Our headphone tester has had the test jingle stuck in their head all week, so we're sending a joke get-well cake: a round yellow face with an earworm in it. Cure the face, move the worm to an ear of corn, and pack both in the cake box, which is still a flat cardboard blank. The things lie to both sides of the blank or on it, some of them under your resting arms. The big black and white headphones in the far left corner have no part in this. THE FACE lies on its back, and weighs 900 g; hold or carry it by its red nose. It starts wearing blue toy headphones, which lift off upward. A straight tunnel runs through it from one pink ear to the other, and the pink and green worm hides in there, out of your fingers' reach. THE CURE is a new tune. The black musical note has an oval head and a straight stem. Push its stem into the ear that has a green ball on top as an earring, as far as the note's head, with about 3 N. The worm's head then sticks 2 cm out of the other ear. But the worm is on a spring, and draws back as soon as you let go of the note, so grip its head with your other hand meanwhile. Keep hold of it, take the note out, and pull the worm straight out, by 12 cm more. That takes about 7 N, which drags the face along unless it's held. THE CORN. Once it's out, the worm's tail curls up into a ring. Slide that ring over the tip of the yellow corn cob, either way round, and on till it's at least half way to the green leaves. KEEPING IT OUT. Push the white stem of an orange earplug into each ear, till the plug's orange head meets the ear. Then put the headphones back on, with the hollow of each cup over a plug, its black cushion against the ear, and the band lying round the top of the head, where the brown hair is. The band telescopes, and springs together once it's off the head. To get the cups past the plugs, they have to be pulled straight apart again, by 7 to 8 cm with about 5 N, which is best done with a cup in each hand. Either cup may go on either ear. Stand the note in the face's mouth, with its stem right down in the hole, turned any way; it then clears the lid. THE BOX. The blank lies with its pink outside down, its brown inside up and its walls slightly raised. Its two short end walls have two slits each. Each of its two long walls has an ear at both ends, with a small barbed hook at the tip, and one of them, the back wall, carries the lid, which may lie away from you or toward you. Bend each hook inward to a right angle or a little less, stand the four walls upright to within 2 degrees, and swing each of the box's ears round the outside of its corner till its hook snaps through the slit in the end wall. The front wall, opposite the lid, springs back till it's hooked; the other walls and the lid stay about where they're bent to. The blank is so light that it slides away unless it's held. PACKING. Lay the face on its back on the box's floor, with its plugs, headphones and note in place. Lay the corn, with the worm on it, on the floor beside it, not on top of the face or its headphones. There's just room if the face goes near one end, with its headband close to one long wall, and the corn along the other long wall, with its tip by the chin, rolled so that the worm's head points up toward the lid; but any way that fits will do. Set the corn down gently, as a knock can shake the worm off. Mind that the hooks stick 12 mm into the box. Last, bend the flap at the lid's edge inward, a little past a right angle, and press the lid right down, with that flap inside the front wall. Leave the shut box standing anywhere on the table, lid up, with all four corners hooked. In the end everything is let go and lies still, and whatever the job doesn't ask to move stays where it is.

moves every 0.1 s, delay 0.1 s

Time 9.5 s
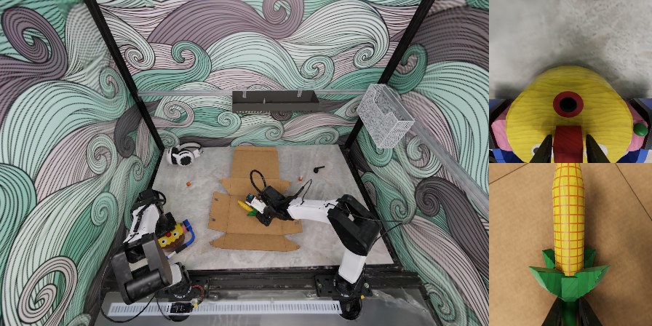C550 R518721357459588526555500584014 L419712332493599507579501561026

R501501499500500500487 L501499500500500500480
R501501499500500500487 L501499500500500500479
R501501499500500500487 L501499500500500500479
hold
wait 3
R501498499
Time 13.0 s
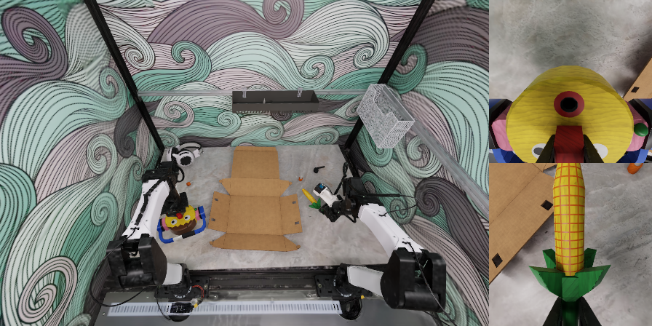C550 R588701354471588538579499562014 L438687342497600503594501535022

R517512491499497502490 L538482519507505501490
R515514492499496502490 L537482519507504501490
R516514495500497502490 L538481520508504501490
R517514497501497502490 L539481520508503501490
R515513497501497502490 L535481519508502500490
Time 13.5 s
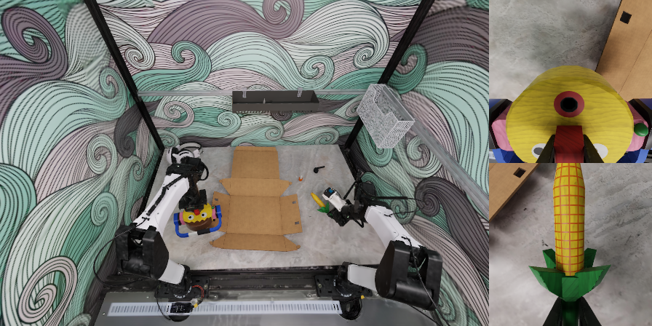C550 R598707351473589538581500559014 L455687346497600502597502523022

R511510498502497502490 L536481518508502500490
R507508498502496502490 L538481517508502500490
R502505499502496503490 L533481516508502500490
R499508499501496503490 L535481515507502499490
R495511498500496503490 L536482515507502498490
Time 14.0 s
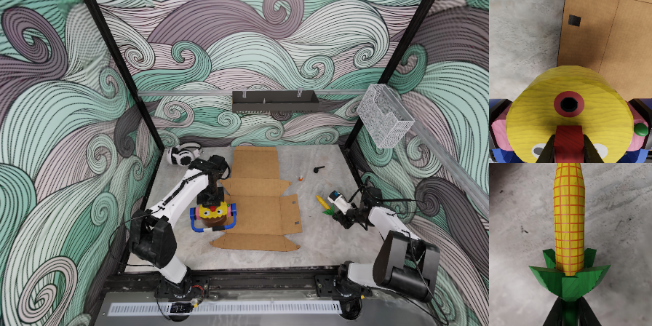C550 R605712351474588539581499558014 L470687350496600503599503515022

R494510498500497503490 L528481514507501498490
R494514498500497503490 L531483512507502498490
R495517499501497503490 L532484512507502498490
R495519499500497503490 L536486513507503498490
R495517500501498503490 L539487513507503498490
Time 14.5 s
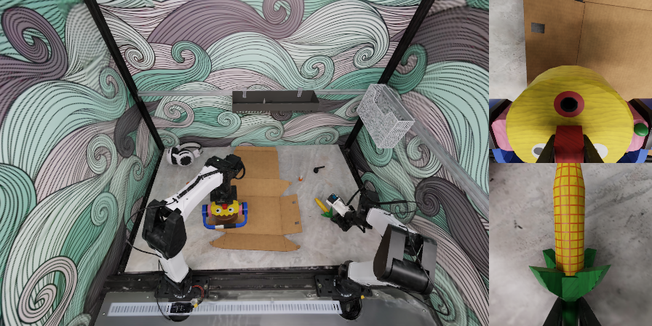C550 R604718350473588538581500559014 L482689353496600504599504510022

R496508502502498502490 L536489512507503497490
R496502502502498502490 L534489513508502497490
R496501499500498502490 L533489514508502497490
R496501497499498503490 L533489514508502497490
R495501496499498503490 L524485513508501497490
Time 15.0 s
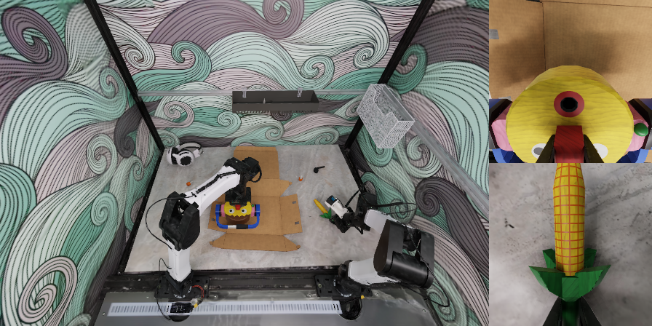C550 R604721351473588540580498559014 L496694354495600503600505504022

R495501496499498503490 L522484512508501496490
R495501496499498503490 L519482512508500497490
R495501496498498503490 L520482511508501497490
R495501495498498503490 L517481510507501497490
R495501495498498503490 L515480509507501497490
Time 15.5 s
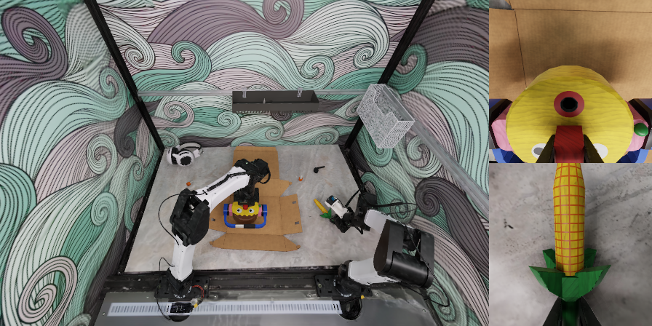C550 R604721351473587540580498559014 L503697356495600504600504502022

R495501495498498503490 L513479509507500496490
R495501495498498503490 L513479509507500496490
R495501495498498503490 L513479508507500497490
R495501495498498503490 L514479508507501497490
R495500496498498502490 L514479508507501496490
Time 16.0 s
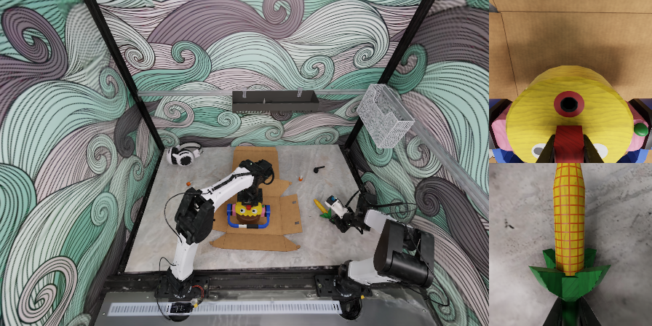C550 R604721351472587540580498560014 L507699357496600504600504501022

R496500496498499502490 L512478508507501496490
R496500496 L509477508507500496490
R497501496 L508476509507500496490
R497500496 L507475508507500496490
R497500496 L507475508507500496490
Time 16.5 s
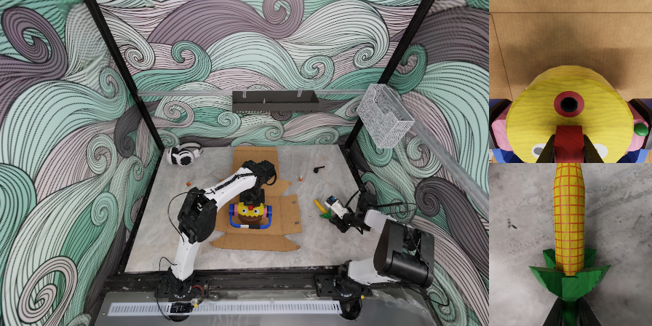C550 R604721351471587540580499561014 L509700357496600504600505500022

R497500496 L507475507507500496490
R497500497 L506476507507500497490
R497501497 L506476507507500497490
R497500497 L506476507507500497490
R498500497 L506475507507500497490
R498500497 L505475508507500496490
R498500497 L505478507506500497490
R498500497 L502481505505500497490
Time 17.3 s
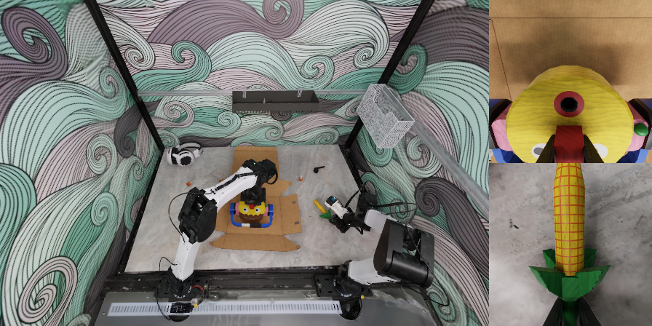C550 R604721351471587540579499561014 L510699358496600506600504499022

R498500497 L502481504505499498490
R498500497 L502482505505499498490
R499500498 L502482505505500498490
L502482505505500498490
L502482505505500498490
L502482505505500498490
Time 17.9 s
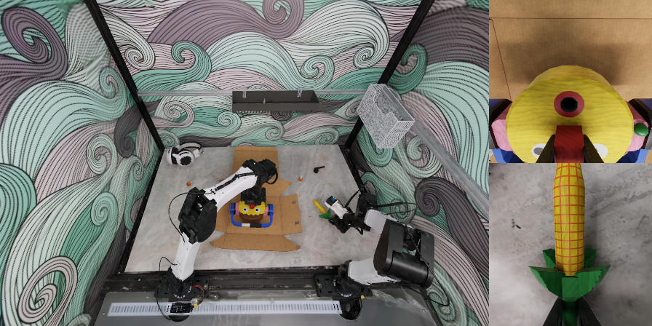C550 R603721351470587539579500561014 L510698358496600506600504500022

L502482505505500498490
L502482505505500498490
L502483504505500498490
L501487502504500498490
L500490500
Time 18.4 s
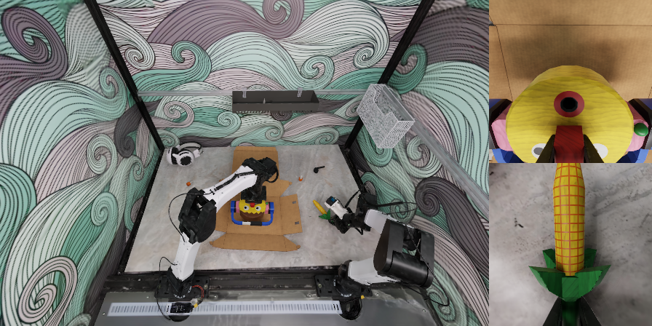C550 R603721350469587538579501561014 L510696359497600508600503500022

L500491500
L500491500
L500491500
L500491500
L500491500
L500491500
L500491500
L500491500
L499492500
L499492500
L499493500
L499496500
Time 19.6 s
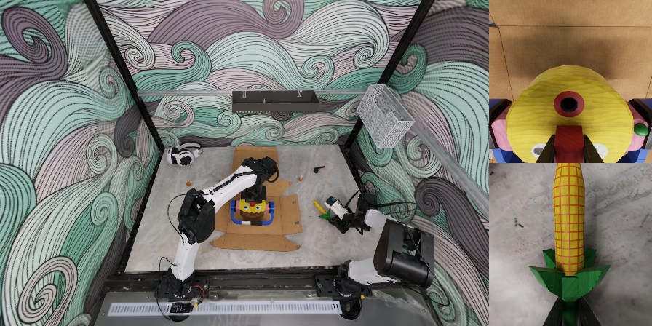C550 R603721350469587538579501561014 L510695359497600509600503500022

L499498500
hold
hold
hold
hold
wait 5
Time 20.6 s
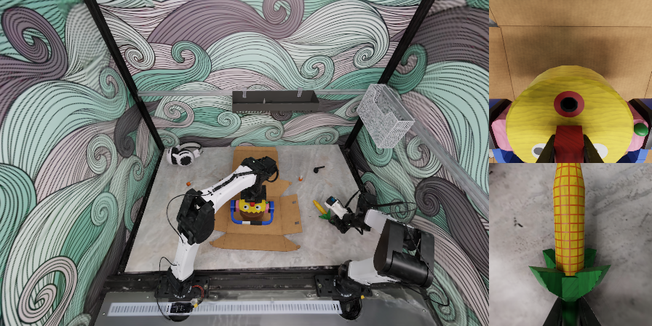C550 R603721350470587538579501561014 L510694359498599510600502500022

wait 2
R500500501500500500517 L499508501
R500500501500500500517 L499516502498500500490
R500500500500500500515 L499523503
L500527503497501501490
L501530504497502501490
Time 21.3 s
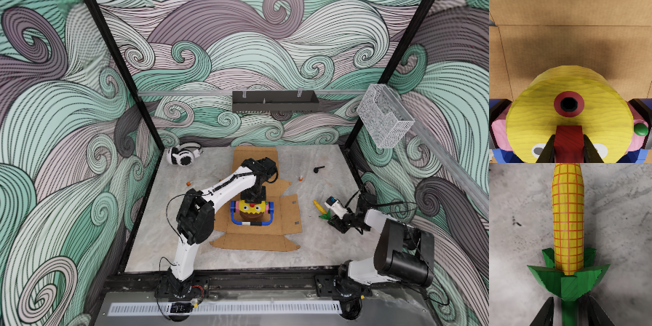C550 R603721350470588538580501561029 L510696359498600510600502500022

L500532506497502501490
R502489497 L500535506497501501490
R505479493 L499537505496501501490
R508465489 L500536503496501501490
R507457486 L500534502496501502490
